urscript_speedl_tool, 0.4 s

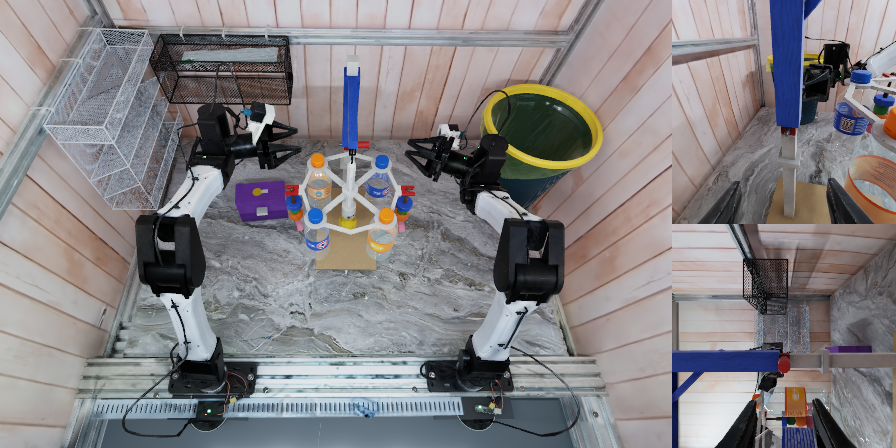R 191 686 617, -90 0 43, 0 100 -1, 35. L -96 652 610, 98 5 20, 20 1 -98, 55. Camera 947, 1 86 50, 100 -1 0

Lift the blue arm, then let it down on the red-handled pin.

speedl(in_tool([-0.001, -0.003, 0.000, 0.00, 0.00, -0.01]), a=5) # right
rq_move(154) # right
speedl(in_tool([0.000, 0.000, 0.000, 0.00, 0.00, 0.00]), a=5) # left
rq_move(100) # left
